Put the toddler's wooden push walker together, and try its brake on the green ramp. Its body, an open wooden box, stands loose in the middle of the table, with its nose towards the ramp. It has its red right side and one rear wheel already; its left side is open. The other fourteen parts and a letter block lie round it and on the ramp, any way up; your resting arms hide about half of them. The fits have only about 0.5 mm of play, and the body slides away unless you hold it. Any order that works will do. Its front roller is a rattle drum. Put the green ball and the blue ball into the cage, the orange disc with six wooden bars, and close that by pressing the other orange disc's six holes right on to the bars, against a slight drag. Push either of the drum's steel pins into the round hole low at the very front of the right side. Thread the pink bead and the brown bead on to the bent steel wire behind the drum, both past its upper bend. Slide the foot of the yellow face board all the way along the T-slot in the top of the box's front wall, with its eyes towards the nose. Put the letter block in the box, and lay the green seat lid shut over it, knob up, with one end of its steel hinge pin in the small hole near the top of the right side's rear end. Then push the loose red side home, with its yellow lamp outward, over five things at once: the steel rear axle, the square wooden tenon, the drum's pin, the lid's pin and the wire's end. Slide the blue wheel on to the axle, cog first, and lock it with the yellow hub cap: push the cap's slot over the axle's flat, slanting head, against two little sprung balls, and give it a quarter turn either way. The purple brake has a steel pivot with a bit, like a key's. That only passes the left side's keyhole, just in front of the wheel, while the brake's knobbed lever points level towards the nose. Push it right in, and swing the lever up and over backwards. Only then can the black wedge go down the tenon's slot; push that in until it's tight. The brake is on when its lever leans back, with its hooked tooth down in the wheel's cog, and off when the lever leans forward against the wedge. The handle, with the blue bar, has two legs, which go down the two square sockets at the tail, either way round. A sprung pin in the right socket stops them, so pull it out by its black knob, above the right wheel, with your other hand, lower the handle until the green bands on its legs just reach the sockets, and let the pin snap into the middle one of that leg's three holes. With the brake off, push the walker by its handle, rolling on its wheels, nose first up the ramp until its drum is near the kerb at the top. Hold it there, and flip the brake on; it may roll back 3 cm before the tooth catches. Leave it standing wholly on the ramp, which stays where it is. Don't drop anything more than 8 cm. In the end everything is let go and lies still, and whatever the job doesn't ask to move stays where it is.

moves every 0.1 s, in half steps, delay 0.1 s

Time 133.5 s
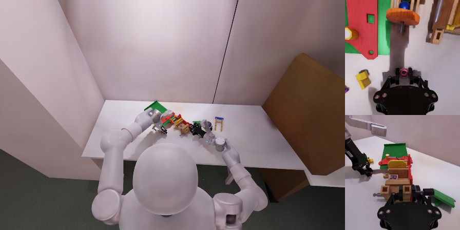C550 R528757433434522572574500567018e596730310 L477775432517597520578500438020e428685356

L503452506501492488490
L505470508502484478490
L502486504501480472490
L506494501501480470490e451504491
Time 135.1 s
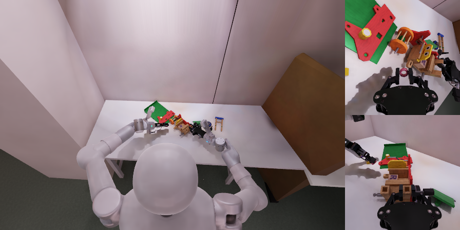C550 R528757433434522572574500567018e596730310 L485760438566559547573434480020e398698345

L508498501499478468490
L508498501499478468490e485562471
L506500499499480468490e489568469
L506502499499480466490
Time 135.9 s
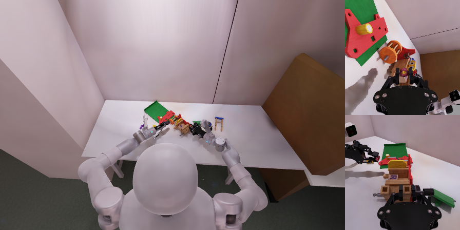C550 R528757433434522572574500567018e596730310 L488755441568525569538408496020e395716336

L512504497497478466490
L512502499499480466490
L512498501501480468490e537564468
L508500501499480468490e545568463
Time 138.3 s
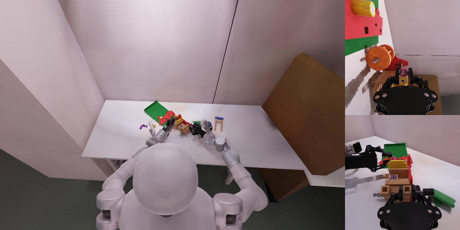C550 R528757433434522572574500567018e596730310 L498755449553508584505400506020e417740328

L509502511491500509490
L507496509495500507490
L505496506495500507490
L503500506493500509490
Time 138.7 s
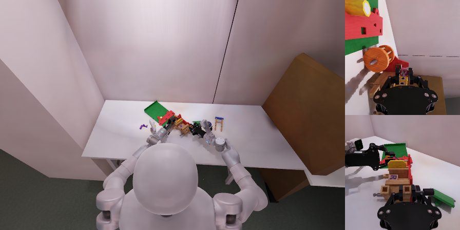C550 R528757433434522572574500567018e596730310 L499755450553515584511401511020e418739331

L505498506491500511490e509496507
L507500505491500511490e511496509
L507502507491500509490
L507504507491500511490
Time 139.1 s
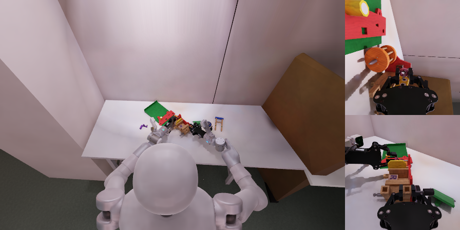C550 R528757433434522572574500567018e596730310 L501756451551524582518403517020e419738332

L505502506495500507490
hold
hold
hold
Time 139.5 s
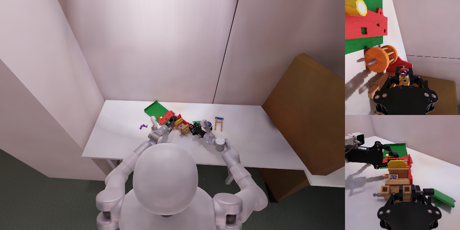C550 R528757433434522572574500567018e596730310 L501756452551528582521404520020e420736334

hold
L498500500500500500514
L500500500500500500506
hold
hold
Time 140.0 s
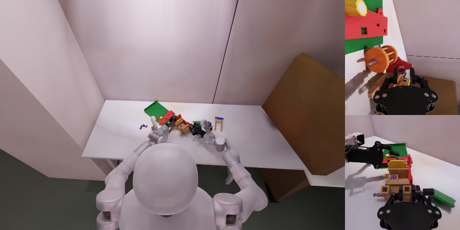C550 R528757433434522572574500567018e596730310 L501756452551528582521404520027e420736334

hold
hold
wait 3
R500502498502500500490 L486492477
R500502496504500498490 L472486457
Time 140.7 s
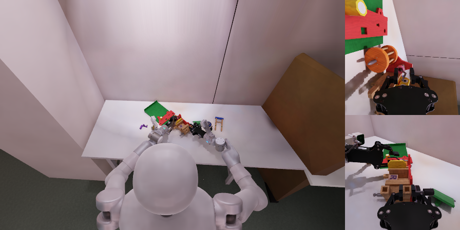C550 R528757433434521572574500567018e596730310 L501755451551528582521404520026e419736333

R500502496506500497490 L467490451511504507500
L471492455519508514500
R500502498504500500514 L475496454524512518500
R502500500502502500513 L478496456528514519500
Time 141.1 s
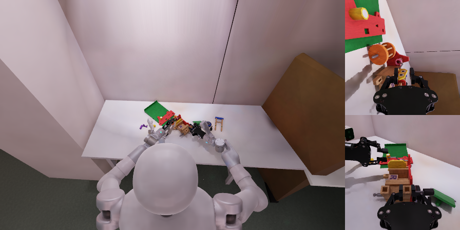C550 R527757432434520573574498568019e596730309 L495752443552523582528404509026e409738328

R520496480500502498511 L478498458530514521500
R536494460 L478498458528514521500
R543500472503498488500 L478498460528514521500
R535506489508496477500 L478496460528514521500
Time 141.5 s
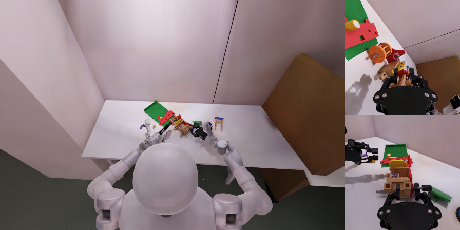C550 R531755428434520573574496568031e600729306 L491750435558513581541410485026e400736323

R527506505511496469500 L480498462528514521500
R523506512511494465500 L480496462528514521500e467490475
R524506516510494463500 L478496464528512521500e469490475
R526506518510496463500 L479494466528512519500
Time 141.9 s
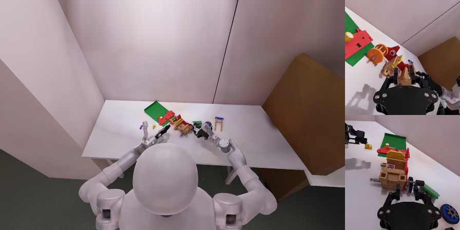C550 R536757428437529572567475569031e603725306 L487748427564505576552424461026e392733319

R526508518510496463500 L479494468530514519495
R526508518513494465500 L479494468530514521495
R526506520513494465500 L479496470528512521500
R526508520510494463500 L481492470528514519500
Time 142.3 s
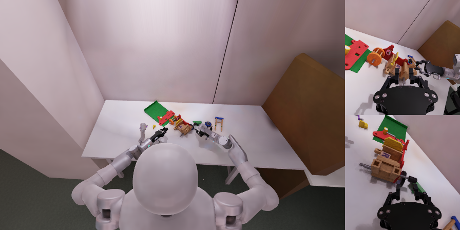C550 R540758431443539572555453569031e604721309 L484747421571499570557443441022e386730315

R526506518510494463500 L481490472528514519500
R526506518511494465500 L478490476530512521500
R528508517511494465500 L480490476530512521500
R528508519513496465500 L480492478530512521500
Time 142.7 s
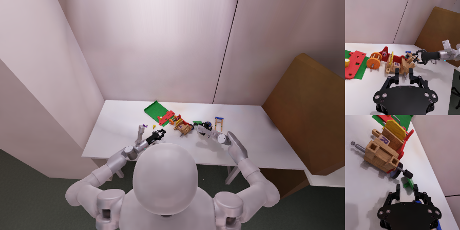C550 R545760435451547573537435567031e604717312 L480744415579495562557466425022e382726313

R526508518512496463500 L480492480530514521500
R524508518510494463500 L480492482528512521500
R522504516511494465500 L480490484530512521500
R522504516511494465500e495498511 L482490482530514521500
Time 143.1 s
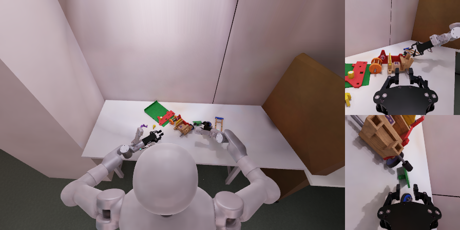C550 R550762438461553575515423562031e604715315 L477743410585495553552492415022e378722312

R515506513509494471500e495500507 L483490486530512521500
R511504511508496477500 L483490488530512519500
R509504505505498487500 L485490489530514519500
L483492492530512521500
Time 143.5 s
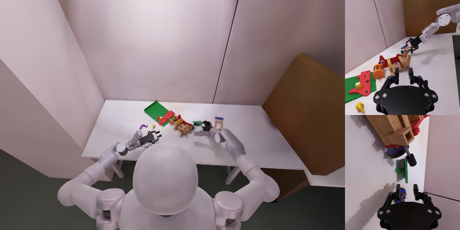C550 R553762440469555577497418557031e604714316 L474741406590497543542519411022e376719312

L485490491530512521500
L485490491530512521500
L490492497517508510500
L490492499517508510500
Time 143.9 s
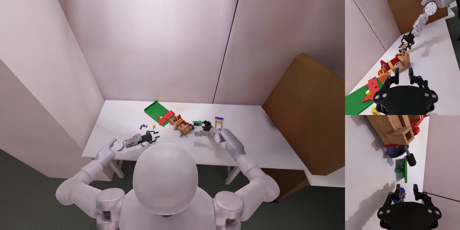C550 R553762441469555578497418557031e604714316 L471739404594503534530543415022e375716313

L492492497526510518500
L494490501517506512500
L492490501517508512500
L490492499526512518500
